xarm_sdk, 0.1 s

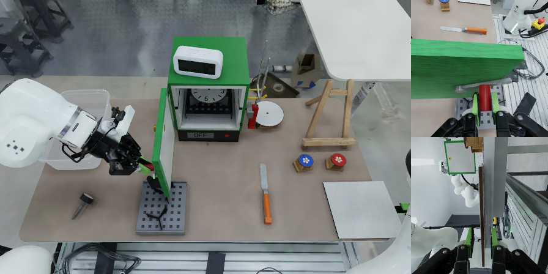R 296 -645 2, -2 100 1, -1 1 -100, 28. L 322 169 242, -16 -71 -68, -97 -2 25, 20. Camera 1 -1 867, 56 1 -83, 1 -100 -1
right.set_servo_cartesian([295.7, -645.2, 1.9, -89.6, 0.3, 1.3])
right.set_gripper_position(272)
left.set_servo_cartesian([322.1, 168.7, 242.0, 159.7, -43.5, -74.7])
left.set_gripper_position(199)

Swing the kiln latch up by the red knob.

right.set_servo_cartesian([295.6, -645.3, 2.0, -89.6, 0.3, 1.3])
right.set_gripper_position(274)
left.set_servo_cartesian([324.6, 189.0, 242.1, 158.1, -44.0, -79.1])
left.set_gripper_position(4)
